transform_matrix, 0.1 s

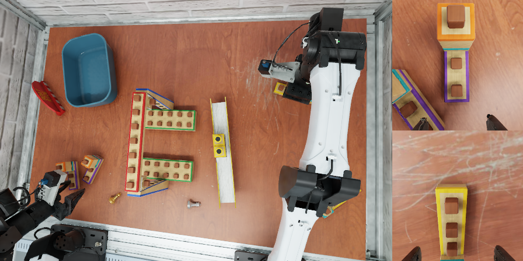R 515 -347 58, 4 -1 -100, 96 -28 4, 68. L 168 311 60, 46 -19 -87, -38 -92 0, 52. Camera 318 -181 696, 9 17 -98, 7 -98 -17
right matrix: 0.278 0.960 0.036 0.515 0.961 -0.277 -0.009 -0.347 0.001 0.037 -0.999 0.058; gripper: 0.068
left matrix: 0.800 -0.384 0.462 0.168 -0.333 -0.924 -0.191 0.311 0.500 -0.001 -0.866 0.060; gripper: 0.052

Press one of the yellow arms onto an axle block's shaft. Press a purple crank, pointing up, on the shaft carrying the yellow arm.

right matrix: 0.278 0.961 0.012 0.513 0.961 -0.278 0.000 -0.345 0.003 0.012 -1.000 0.046; gripper: 0.069
left matrix: 0.800 -0.383 0.462 0.168 -0.333 -0.924 -0.190 0.311 0.500 -0.002 -0.866 0.060; gripper: 0.051
